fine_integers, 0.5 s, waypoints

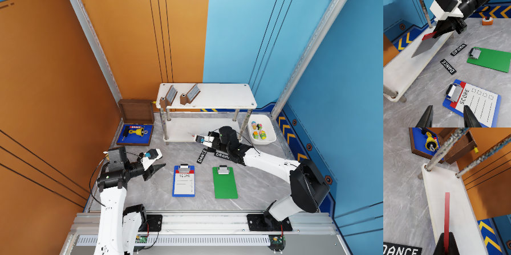R 357 11 195, 62 67 -41, 72 -27 64, 4. L 197 198 237, 51 -76 -40, -86 -47 -21, 35. Camera -143 75 863, 65 -1 -76, -1 -100 1
35747,1098,19512,-18196,-18890,-16931,449,19706,19847,23722,19208,-13277,14251,3529

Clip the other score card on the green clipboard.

30683,-2296,24438,-17204,-13557,-14668,0,18933,16325,25868,17373,-7965,11967,3600
